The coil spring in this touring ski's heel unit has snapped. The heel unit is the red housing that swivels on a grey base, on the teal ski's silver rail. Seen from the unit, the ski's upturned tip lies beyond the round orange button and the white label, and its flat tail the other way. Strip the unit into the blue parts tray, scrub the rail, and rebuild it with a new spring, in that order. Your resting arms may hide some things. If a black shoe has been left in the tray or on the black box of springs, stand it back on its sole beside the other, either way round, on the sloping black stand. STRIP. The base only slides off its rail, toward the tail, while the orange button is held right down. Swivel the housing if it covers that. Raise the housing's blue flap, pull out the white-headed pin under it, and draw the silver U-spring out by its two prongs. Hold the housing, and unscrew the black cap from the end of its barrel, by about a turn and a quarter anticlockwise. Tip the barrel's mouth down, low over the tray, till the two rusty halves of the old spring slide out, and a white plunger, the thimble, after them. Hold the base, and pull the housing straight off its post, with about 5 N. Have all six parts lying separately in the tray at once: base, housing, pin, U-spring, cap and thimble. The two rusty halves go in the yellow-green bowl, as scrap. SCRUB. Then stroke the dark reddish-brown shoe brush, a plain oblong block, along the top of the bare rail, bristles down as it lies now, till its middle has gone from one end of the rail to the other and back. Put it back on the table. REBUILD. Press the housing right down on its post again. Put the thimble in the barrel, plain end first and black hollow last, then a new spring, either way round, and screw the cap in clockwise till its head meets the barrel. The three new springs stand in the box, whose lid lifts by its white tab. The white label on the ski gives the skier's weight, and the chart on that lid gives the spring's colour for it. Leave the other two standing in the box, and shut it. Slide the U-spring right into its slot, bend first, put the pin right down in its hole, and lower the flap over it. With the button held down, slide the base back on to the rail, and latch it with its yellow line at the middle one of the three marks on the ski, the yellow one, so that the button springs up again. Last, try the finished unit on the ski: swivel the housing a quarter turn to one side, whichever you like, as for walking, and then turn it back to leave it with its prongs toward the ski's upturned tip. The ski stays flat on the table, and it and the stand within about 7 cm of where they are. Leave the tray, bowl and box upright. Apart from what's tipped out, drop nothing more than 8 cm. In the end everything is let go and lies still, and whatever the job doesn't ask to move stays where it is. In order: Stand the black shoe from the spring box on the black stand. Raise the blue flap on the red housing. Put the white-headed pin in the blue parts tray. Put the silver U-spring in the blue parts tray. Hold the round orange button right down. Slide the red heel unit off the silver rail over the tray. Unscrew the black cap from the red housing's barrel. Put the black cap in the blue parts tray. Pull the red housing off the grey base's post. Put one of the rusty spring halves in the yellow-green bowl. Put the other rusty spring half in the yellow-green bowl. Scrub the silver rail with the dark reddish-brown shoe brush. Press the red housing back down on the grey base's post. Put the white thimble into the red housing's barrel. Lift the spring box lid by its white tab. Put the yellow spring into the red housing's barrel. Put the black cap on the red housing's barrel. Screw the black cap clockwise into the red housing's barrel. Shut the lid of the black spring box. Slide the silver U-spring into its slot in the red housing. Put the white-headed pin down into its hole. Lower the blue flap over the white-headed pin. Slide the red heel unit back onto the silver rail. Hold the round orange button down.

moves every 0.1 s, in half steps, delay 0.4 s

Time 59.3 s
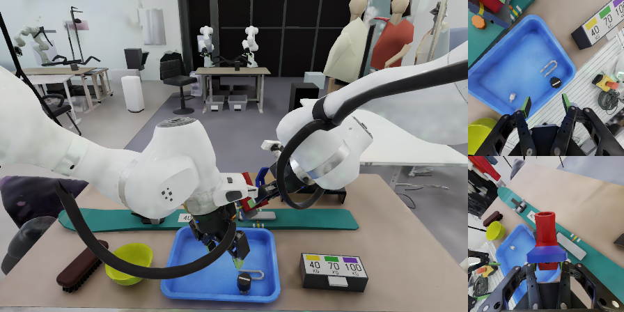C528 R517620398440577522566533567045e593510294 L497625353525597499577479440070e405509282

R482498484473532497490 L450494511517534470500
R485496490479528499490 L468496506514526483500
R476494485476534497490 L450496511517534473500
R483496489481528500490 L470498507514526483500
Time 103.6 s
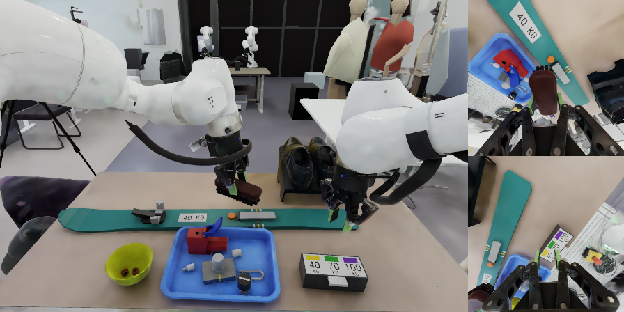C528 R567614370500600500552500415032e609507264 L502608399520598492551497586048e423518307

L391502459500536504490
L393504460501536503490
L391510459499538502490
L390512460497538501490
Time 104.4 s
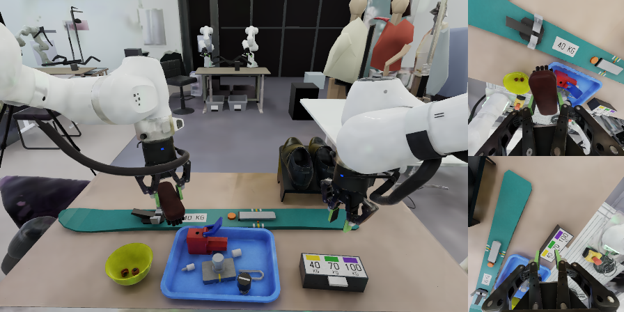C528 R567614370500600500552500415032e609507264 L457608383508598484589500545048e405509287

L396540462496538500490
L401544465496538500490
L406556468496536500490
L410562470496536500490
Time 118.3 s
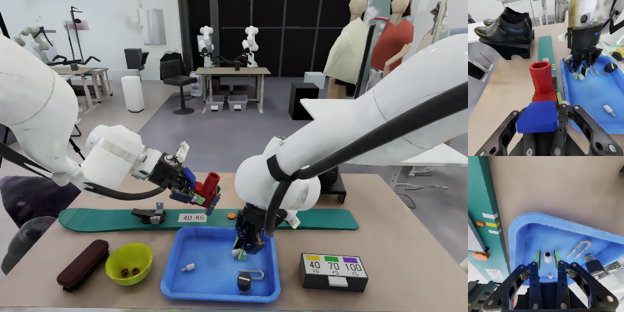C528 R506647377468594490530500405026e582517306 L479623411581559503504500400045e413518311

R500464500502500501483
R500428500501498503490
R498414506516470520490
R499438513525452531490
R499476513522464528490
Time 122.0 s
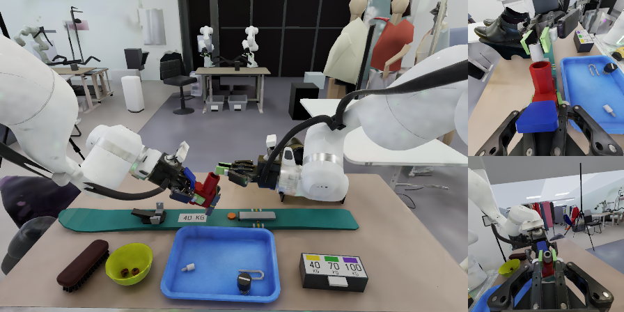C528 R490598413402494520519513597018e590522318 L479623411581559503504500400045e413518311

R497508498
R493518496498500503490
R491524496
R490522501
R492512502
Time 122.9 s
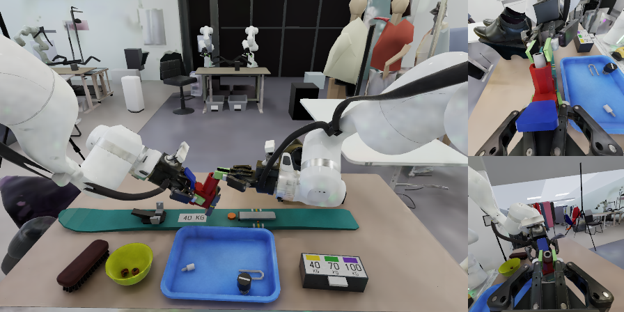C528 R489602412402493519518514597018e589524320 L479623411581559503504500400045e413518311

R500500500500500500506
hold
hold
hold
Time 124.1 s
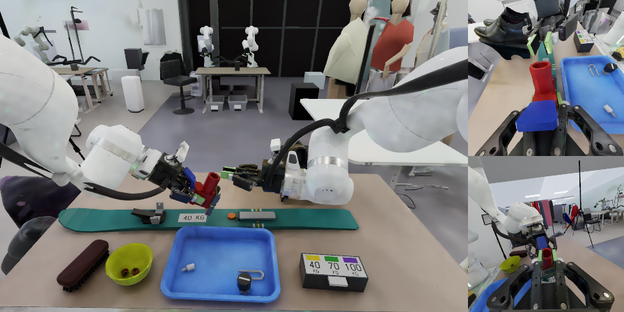C528 R496602412402499521521515597015e591520315 L479623411581559503504500400045e413518311

R534518472480514461500
R529510469481514466494
R531514475482514472514
R537516464479518465500
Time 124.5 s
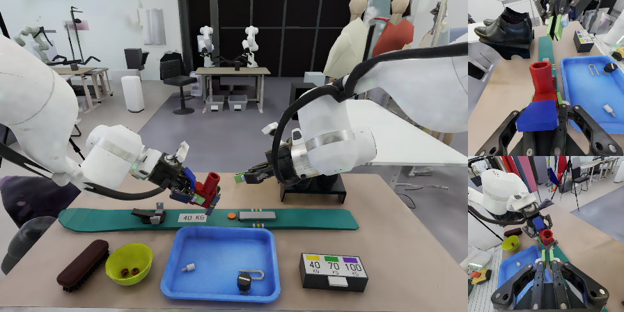C528 R505603404418550528542520588006e593511294 L479623411581559503504500400045e413518311

R532510461484520473500
R540518457482520469495
R537516464483520470487
R553522446480530468486
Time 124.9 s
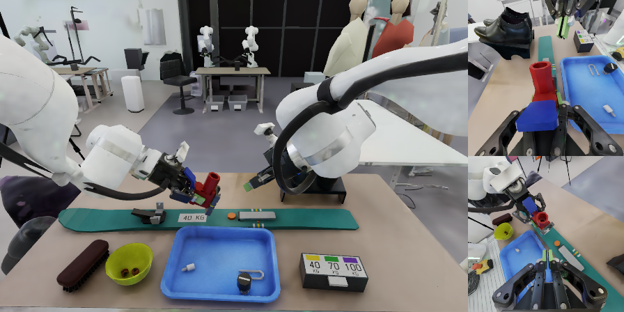C528 R511606398436572527556520580007e595509288 L479623411581559503504500400045e413518311

R568530427478540467495
R577536414482542469500
R571532419488542478500
R570534421495542485500
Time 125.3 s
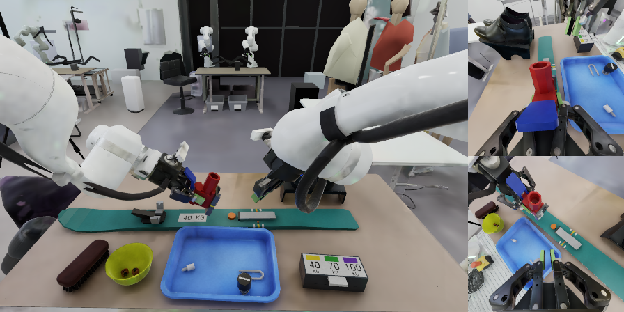C528 R519610390456586525571517568009e596508280 L479623411581559503504500400045e413518311

R572536418500542486494
R570532417505542484514
R569532418510542485500
R570534421515544476500
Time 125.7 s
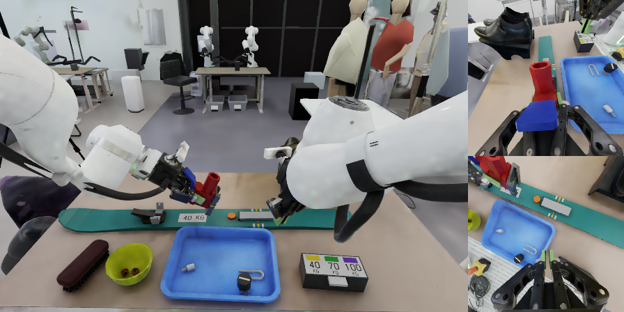C528 R533617374480595523591509541006e598508265 L479623411581559503504500400045e413518311

R571534419519544470495
R571530422523546457487
R571528422525546450486
R540514457516528468495
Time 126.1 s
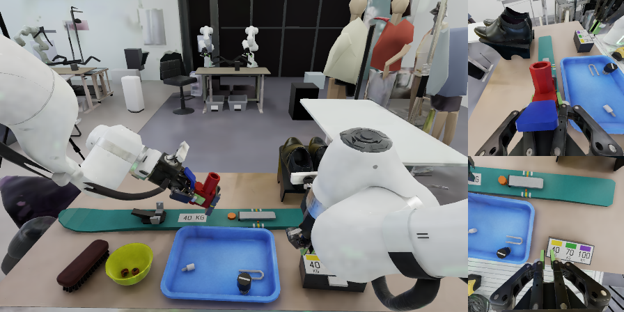C528 R547624357498595530599498512015e597513244 L479623411581559503504500400045e413518311

R508502491505508492500
R499496509497500505500
R502502504
hold
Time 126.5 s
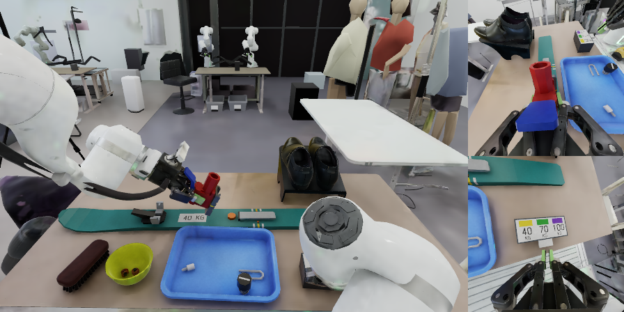C528 R561631341536585539593470479006e592525223 L479623411581559503504500400045e413518311

hold
hold
hold
R502528504
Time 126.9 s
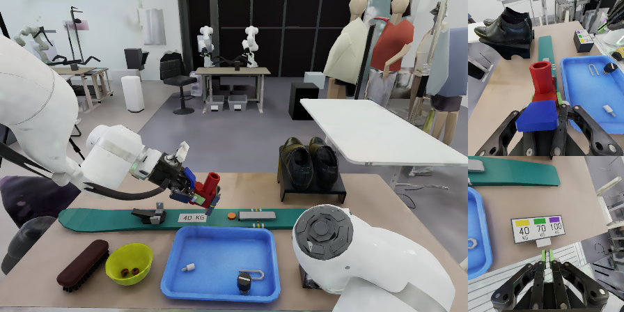C528 R562631341537584539592469478006e591526222 L479623411581559503504500400045e413518311

R503556507
R505570515
R502556523
R498510525497500501494
R498476522496500500514
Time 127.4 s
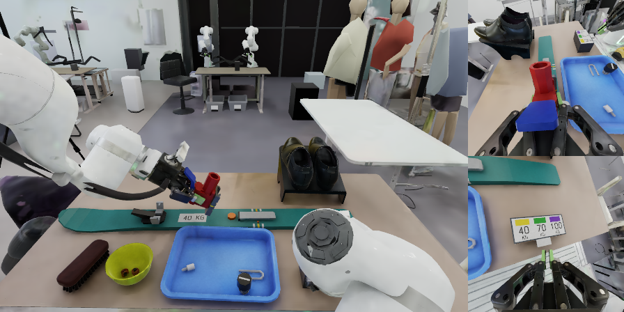C528 R562634341538584539592469478006e590526223 L479623411581559503504500400045e413518311

R497450519490500501500
R501446517487500501500
R502448523481498507495
R503450528481496511487
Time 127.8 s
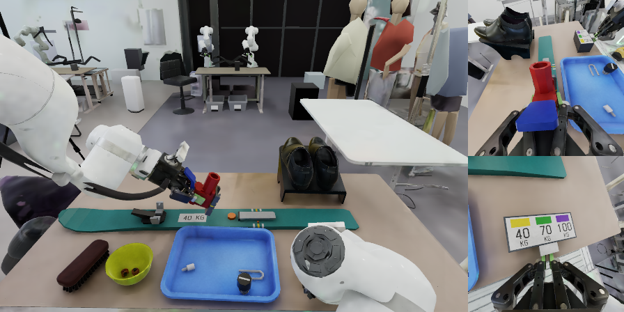C528 R563641345537585538593469478004e582522232 L479623411581559503504500400045e413518311

R502458534478494519486
R501464536475494524495
R500470540473494528500
R501474546473496528500
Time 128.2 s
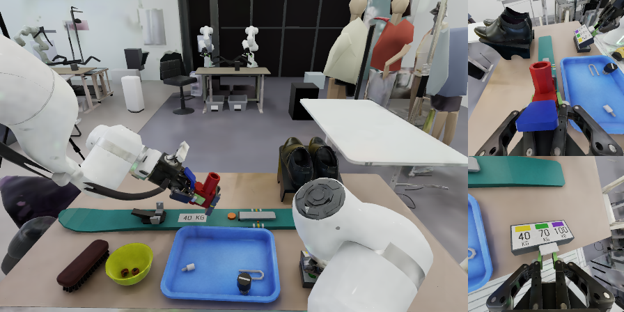C528 R563631349535589530594470482016e585520234 L479623411581559503504500400045e413518311

R501484546477496525500
R501488546480496523494
R500494538485498519514
R500498533486500515500
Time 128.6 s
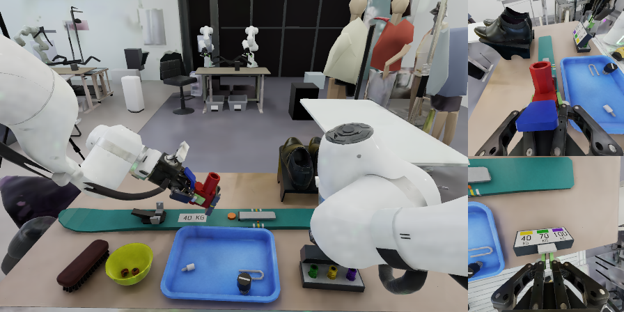C528 R564624357518597515598484489006e590514244 L479623411581559503504500400045e413518311

R500500519492500509500
R499498509498500503495
R498498499500500500487
R497498498500500500486
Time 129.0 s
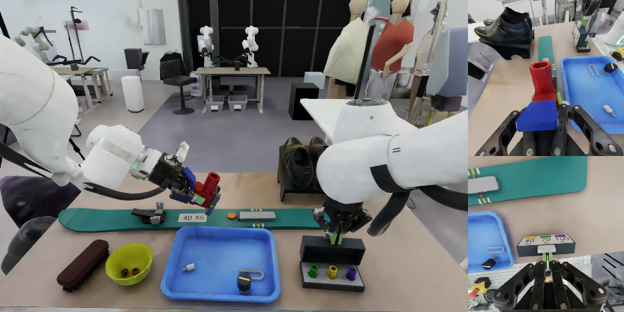C528 R564622366503600502600498492007e593509258 L479623411581559503504500400045e413518311

R500500500500500500495
hold
hold
hold
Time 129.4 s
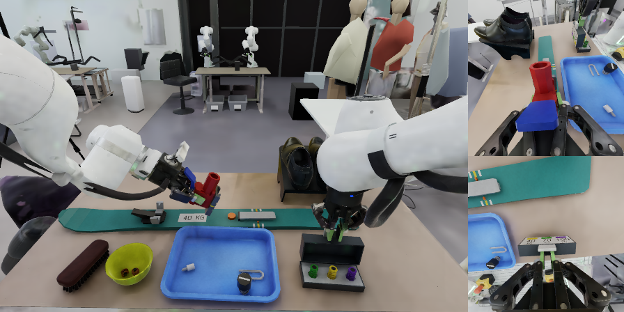C528 R564622367500600500600500492009e594508262 L479623411581559503504500400045e413518311

hold
R496504469500500500522
R493510436500500500522
R494512413500500500520
R495508416502500501511
R495510423
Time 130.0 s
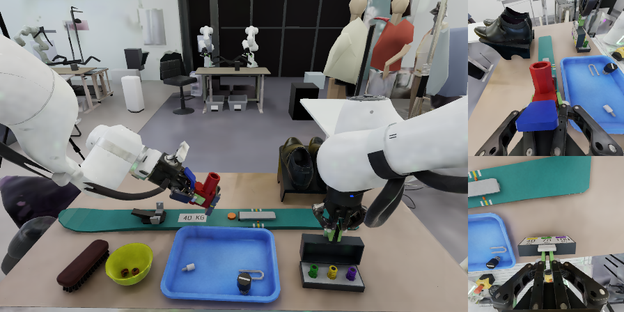C528 R564622367500600500600500492007e594509260 L479623411581559503504500400045e413518311

R493510422
R495506452
R498500484
R500500504
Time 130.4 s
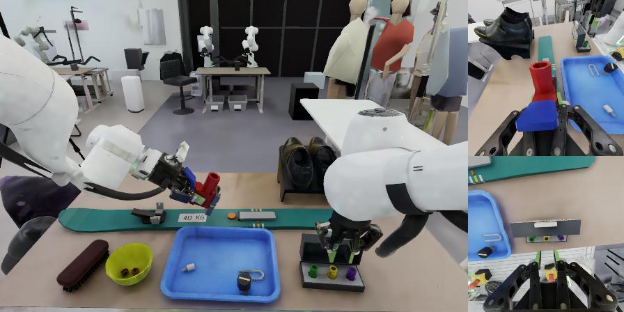C528 R563624351500600500600500492029e595512246 L479623411581559503504500400045e413518311

hold
hold
hold
hold
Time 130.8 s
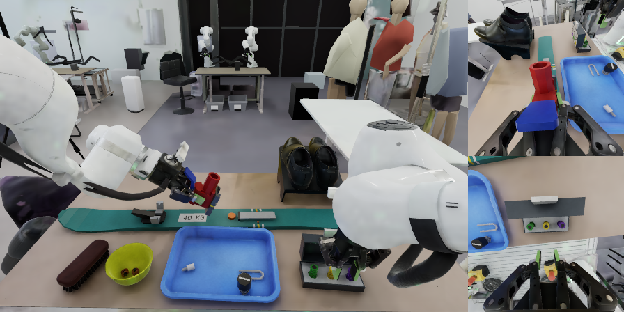C528 R562625343500600500600500492029e598516237 L479623411581559503504500400045e413518311

R503516535
R506532573
R507554581
R503562562
R499554523
R498546503
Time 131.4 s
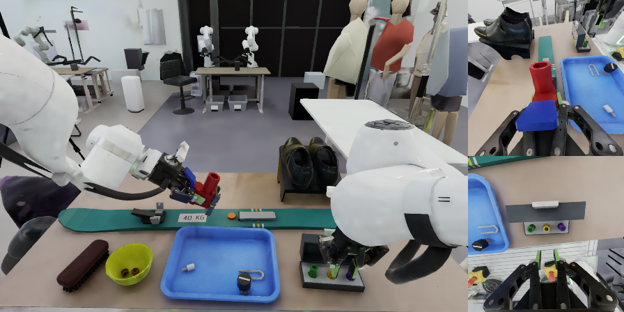C528 R563627347500600501600500492029e597514242 L479623411581559503504500400045e413518311

R501526498
R502510501
R501500503501500498472
R502500501501500498472
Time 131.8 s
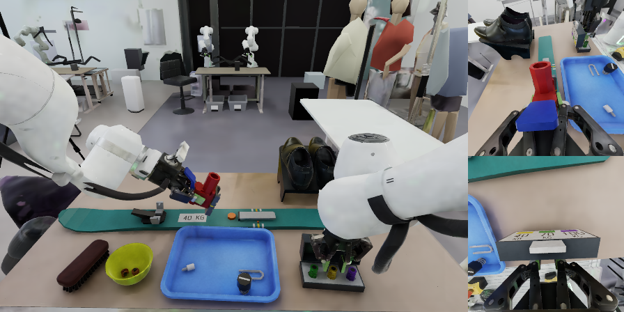C528 R563638357499600500600501492029e594508262 L479623411581559503504500400045e413518311

R500500500500500500474
R502500501500500500482
R500500500500500500482
R500500500500500500482
